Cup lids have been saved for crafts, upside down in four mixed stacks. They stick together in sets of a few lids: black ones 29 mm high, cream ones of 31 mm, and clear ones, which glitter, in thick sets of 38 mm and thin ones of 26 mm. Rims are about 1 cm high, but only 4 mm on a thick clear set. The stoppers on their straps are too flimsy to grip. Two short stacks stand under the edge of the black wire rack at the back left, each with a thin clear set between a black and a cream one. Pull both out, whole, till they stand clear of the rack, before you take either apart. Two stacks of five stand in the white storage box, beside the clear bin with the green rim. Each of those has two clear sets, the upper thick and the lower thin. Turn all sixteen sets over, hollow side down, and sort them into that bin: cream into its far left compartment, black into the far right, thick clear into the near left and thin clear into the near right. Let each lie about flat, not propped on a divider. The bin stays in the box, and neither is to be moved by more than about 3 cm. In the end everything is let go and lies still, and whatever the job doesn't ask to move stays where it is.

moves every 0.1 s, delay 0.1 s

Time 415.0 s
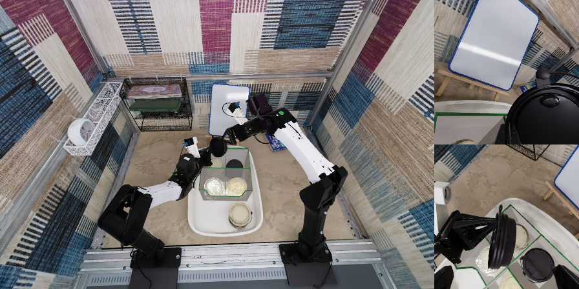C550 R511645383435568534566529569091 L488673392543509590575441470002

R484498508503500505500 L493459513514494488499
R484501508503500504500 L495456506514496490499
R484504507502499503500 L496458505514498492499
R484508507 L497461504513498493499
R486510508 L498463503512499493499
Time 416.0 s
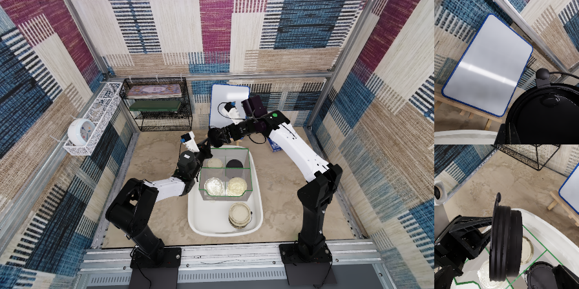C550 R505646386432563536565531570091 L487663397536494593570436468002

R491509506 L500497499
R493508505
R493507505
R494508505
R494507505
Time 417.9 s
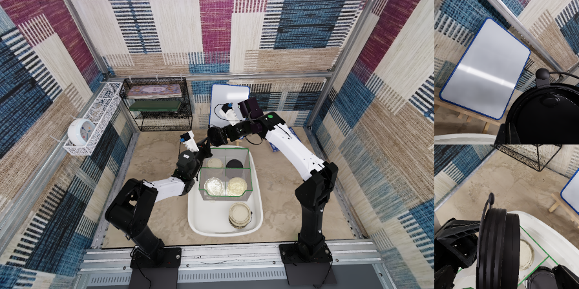C550 R503649388432563536565530570075 L487663397536493593570436468002

R500499499500500500460
R500499499500500500461
R500500500500500500469
R501500500500501500486
R501499500501500500486
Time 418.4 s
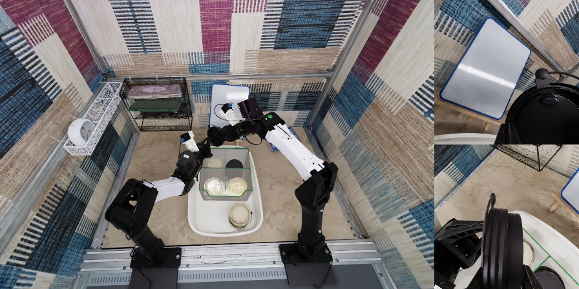C550 R503649388432563536565531569028 L487663397536493593570436468002

R501499500501500500487
L500500500500500500520
L500500500500500500520
L500500500500500500515
R500498499
R500496500
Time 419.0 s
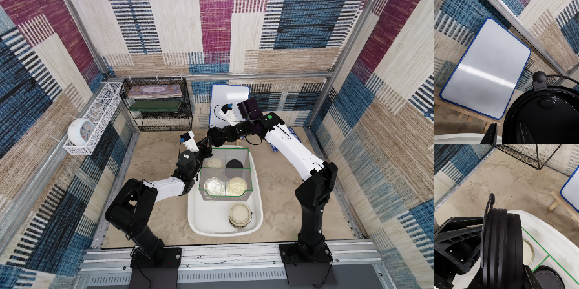C550 R503650388432564536566531569027 L487663397536493593570436468021

R500496499
R502496501 L496499493
R504497503 L491498485
R507499506 L485496474
R508501508 L481494468501500499500
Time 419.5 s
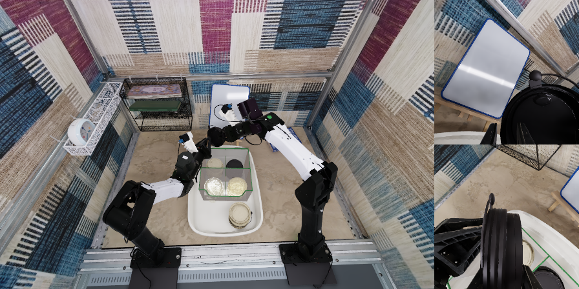C550 R503650388432564537565530569027 L485661393536492593570436468021

R513501507502498496490 L488486468502501500505
R515502505504496491490 L497480469503503500505
R514502502505495488490 L505481474502504501500
R514508500506495484490 L513498470496505507500
R516516498505495480490 L520516467489506514500
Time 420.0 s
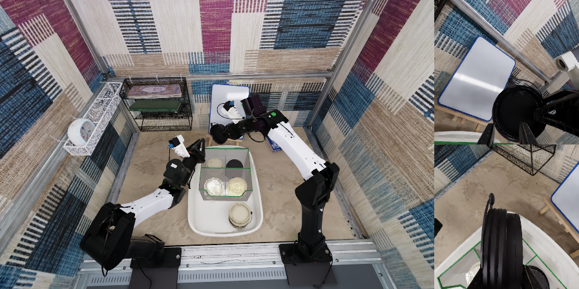C550 R507647390434564540564521574027 L481650382537484591567436462025

R514520497503496482490 L518526473487504515500
R514520497504496481490 L518532473484503518500
R513519494504495480490 L518538473483502520500
R510516494504495481490 L517535475484502519500
R511514494505495481490 L515530473485501520500
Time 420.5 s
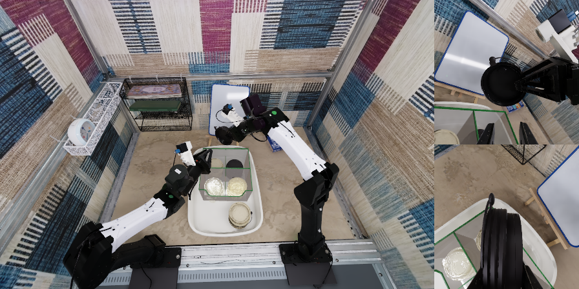C550 R512650389445572542563502578027 L489653368546500589572441463025

R511516494506495480490 L515528472486500521500
R511517494505496482490 L513524474488500519500
R512517493505496481490 L511526472488500520500
R514516491506496479490 L509528472487498521500
R514510492506496482490 L507524475489498519500
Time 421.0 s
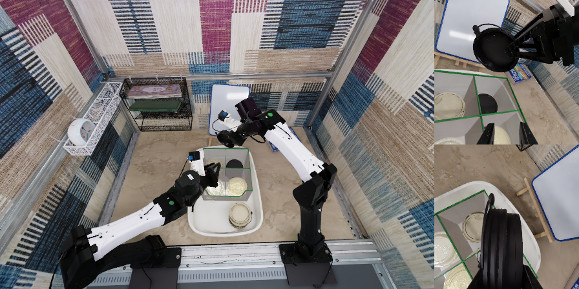C550 R514655387458579546554481582027 L497661355548525584582453467025

R514507490507496482490 L508525473488498519500
R516505490508496481490 L507530472487497521500
R515503490507496483490 L506529476488496519500
R514503491508496483490 L506532473488496520500
R515505492509496482490 L504533472488495521500
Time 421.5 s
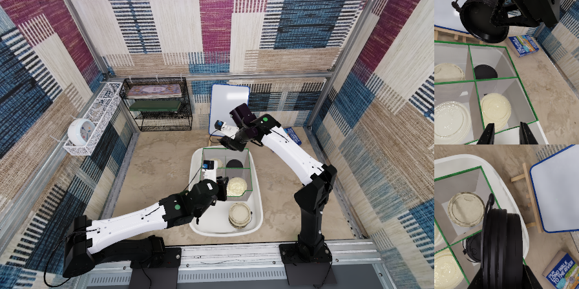C550 R516658384470581550544466583027 L503665344546542578588463468025

R514505493508497483490 L502528476490495519500
R512504495509496483490 L502531474490496520500
R511503496511496482490 L500533474489495522500
R511503496509496485490 L498530478491495520500
R510503496510496485490 L496531480492495519500
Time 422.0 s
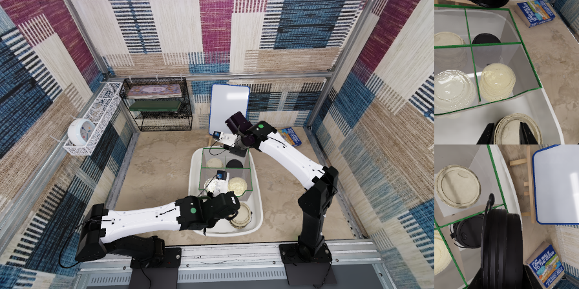C550 R519664380484582555527450582027 L510675331534562570594479472025

R510501499510497486490 L489530484493495518500
R510502499509498487490 L491528486494495517500
R508500499508498489490 L492524488495496515500
R508502500507499490490 L492521491496497513500
R507502500507499491490 L491518493496497511500
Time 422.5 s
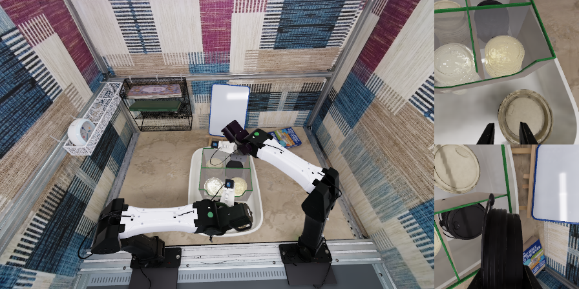C550 R521667379492579561516441579027 L509682326523572566597491476025

R506501500507499492490 L493516494496498509500
R506501500506499493490 L495515494496499509500
R506500500506499493490 L496515493496499508500
R506500500505500494490 L496515493496500508500
R505500499505500494490 L495515493496500508500
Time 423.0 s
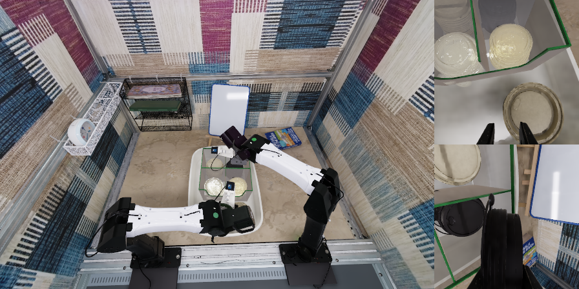C550 R522671379497576565507436576027 L508686324517576563598496479025

R505498500504500495490 L495512495497500508500
R505496500503500497490 L496510496498500507500
R505494500503501498490 L496508497499500506500
R505494499502501498490 L496507497499500505500
R505495499502502498490 L496507497500500505500
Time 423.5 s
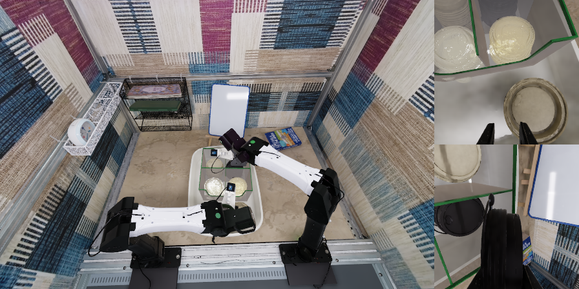C550 R522671379498575566504434575027 L508688324516577561598497479025

R505496499 L496507497500500505500
R504496498 L496506498500500505500
R503497498 L497503499500500504500
R503499498 L498500500
R502501498
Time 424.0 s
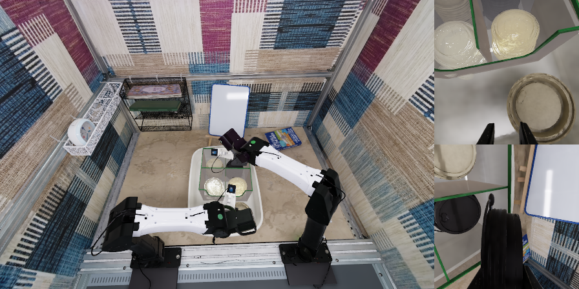C550 R523670379500573568504432573027 L507689323512579560598501478025

R502502499
hold
hold
hold
hold
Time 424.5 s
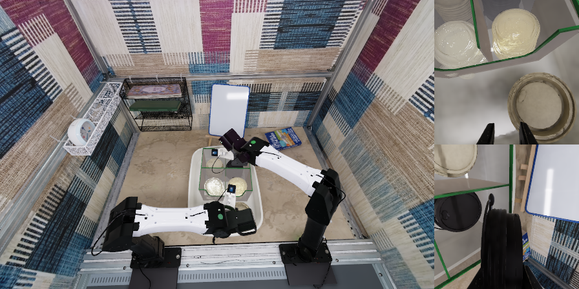C550 R523670379501573568504432573027 L506689323512579560598502478025

R498513502 L501510505
R497525504 L503519509
R497524504499500501490 L502520509
R495523507 L501523509
R492519510501501504490 L501520509
R492523509501500503490 L501520509
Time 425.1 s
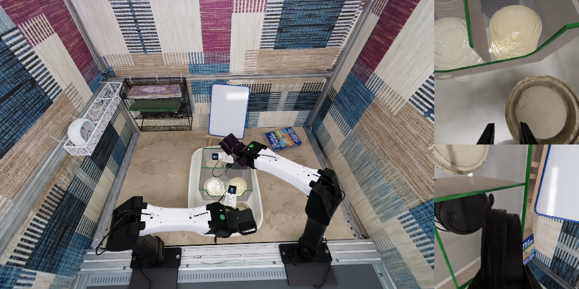C550 R524678378502574567503433574027 L508695325512578561598501479025

R492523508 L501520508
R492522508 L501517506
R493520508499500502490 L501515505
R493519508 L500514504
R494522507 L499514504
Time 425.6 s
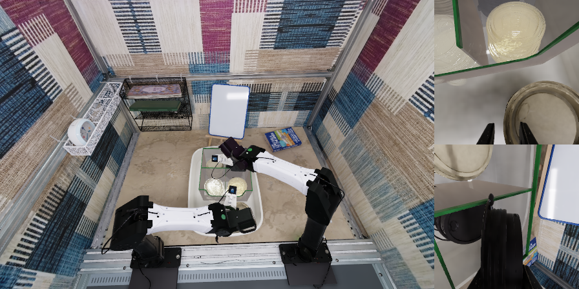C550 R523681379501573568505432573027 L509699327513578562598501479025

R495524507 L499515504
R495524507 L498515504
R495521507 L498513503
R495518506 L498511502
R496516505 L498509501
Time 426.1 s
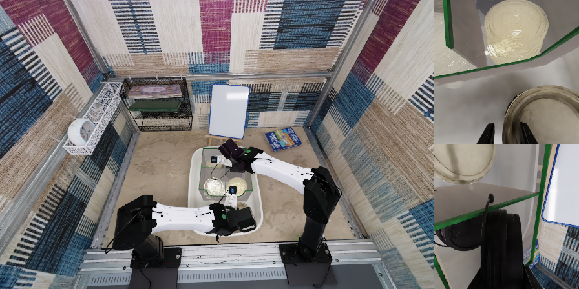C550 R522684380501573568505432573027 L509701328513577562598501479025

R496515505 L497508501
R497515504 L496508500
R497513503 L496509500
R498508502 L497507499
R498502501 L499504499
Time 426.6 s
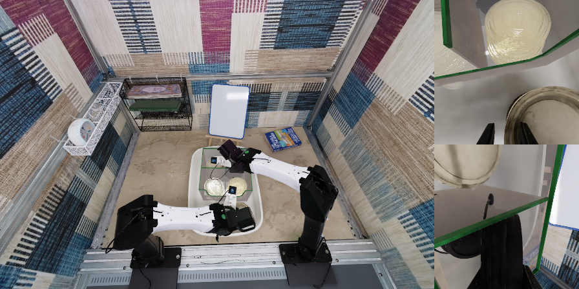C550 R522688381501575566505434575027 L508703328512578562598501479025

L499503499
L499503498
L499503498
L499503498
L499503498
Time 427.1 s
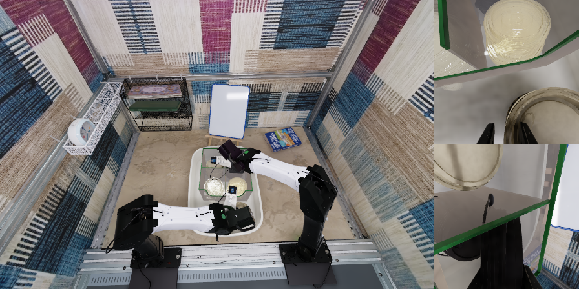C550 R521688381500575566505434575027 L508703329513578562598501479025

L499502498
L499502498
L499502498
L499502498
L499502499
L499501499
L499501499
L499501499
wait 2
R500500500500500500514 L499501499500500500475
R500500500500500500513 L500501499500500500475
R500500500500500500510 L498501500500499501490
L497501500
L497501500
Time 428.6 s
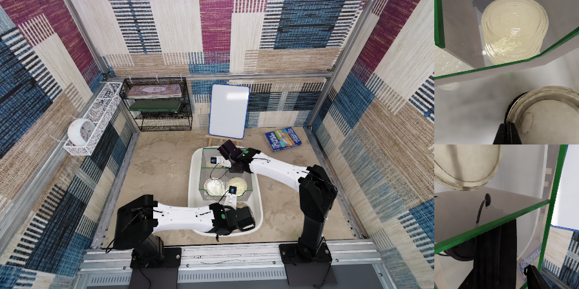C550 R521688381500575566505434575039 L509703328514578561598500478003

L498501500
R500496497 L498501500
R500492493 L498501500
R500486488 L498501500
R501481485 L498501501
R500475484501501502500 L498501501
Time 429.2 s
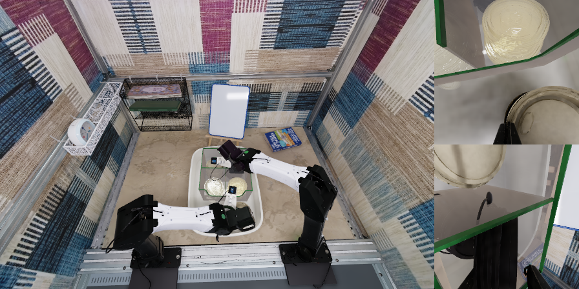C550 R522689380501576565504435576039 L509703328514578561598499479003

R501470485501502504500 L498501501
R502467489500504508500
R503468491498504511500
R502470491496504513500
R502472491495504514500
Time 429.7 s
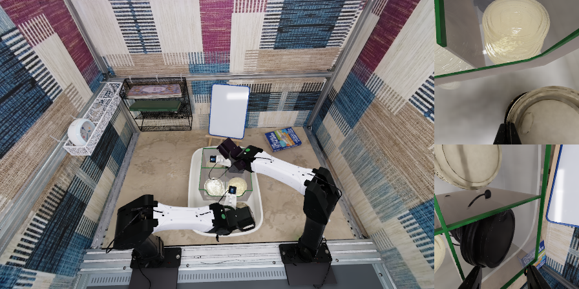C550 R520682376498577564510437577039 L509703328514578561598499479003

R503473493494505514500
R504473494494505514500
R503473493494505515500
R503473493494505515500
R503472492494504515500
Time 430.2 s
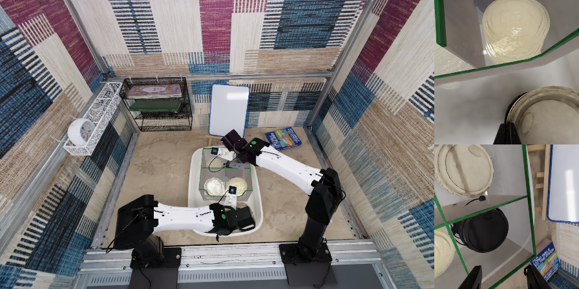C550 R520675376489581558524446580039 L509703328513578561598500479003

R502471493494504515500
R502471493494504515500 L500497500
R501471493494504515500 L500494500
R501472493494504515500 L501489501
R501473493493504515500 L501484501
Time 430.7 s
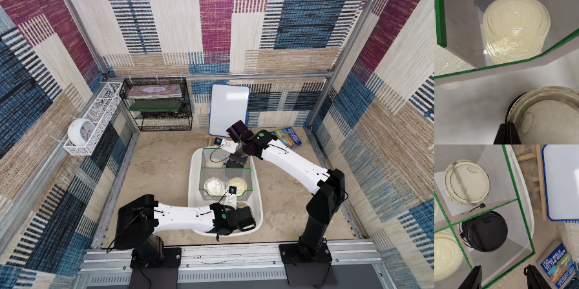C550 R520668377480582554536455582039 L509703328512578561598501479003

R501474493493504515500 L503476501
R501474494493504515500 L506469502501501496498
R500477494493504514500 L509456503502500493498
R499480494493503513500 L513443504504500489498
R499485494494503510500 L516440505506499486498
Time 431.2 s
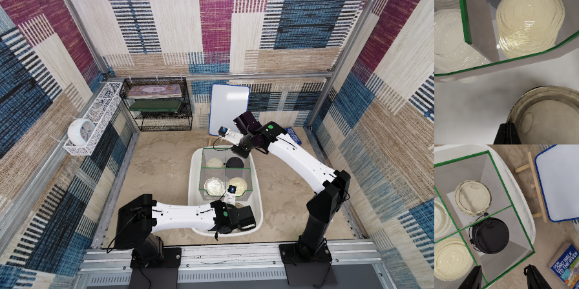C550 R520658377468581549548469582039 L504698327503581559597512478003

R499488494494502509500 L516434507508499482498
R498489495494502509500 L514430509509498481498
R498489497494502509500 L514425510511498480498
R498489498494503510500 L514422514513498478498
R497490498493503509500 L511422516515497477498
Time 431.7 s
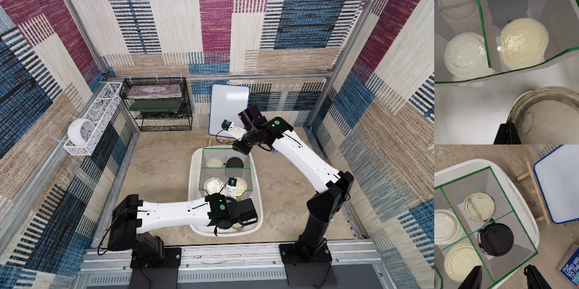C550 R519653377462580547553477581039 L505685328507579561597507479003

R497491498493502509500 L508422517515497477498
R496490498493502510540 L506423523518496474498
R497490498493502511540 L504423529520496472498
R497491498494502509536 L504431528519496473498
R496489499493502510515 L502436535521495471498
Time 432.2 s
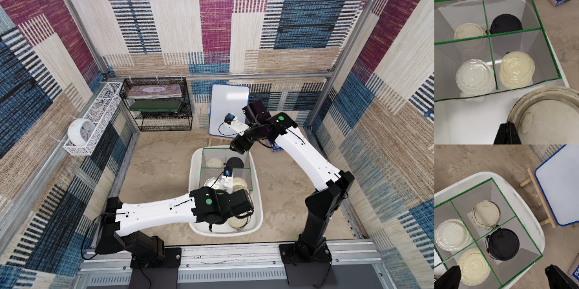C550 R519649378455577544559489580084 L504667334518569571598495481003

R495488499493503511508 L501442539522495470498
R495488500492503513500 L498446547524495467498
R495488499492503514500 L498442551526495464498
R495491498493502510500 L504442538523497468498
R493491499494502510500 L507442537524499467498
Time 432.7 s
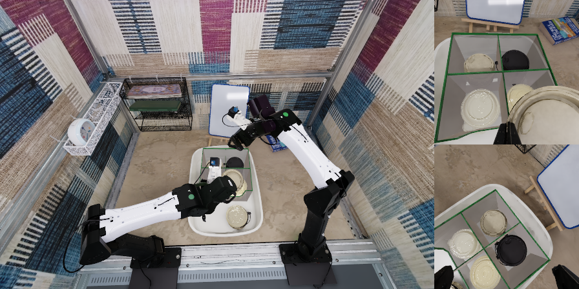C550 R518644380447574541563502577091 L498666348521553582598483486003

R492490500494502511500 L506443540525500466498
R494492500494502509500 L503447536523500468498
R493491503495502510500 L501444539524500467498
R492491503495502511500 L503440539526501466498
R492492502495502510500 L501441537526501467498
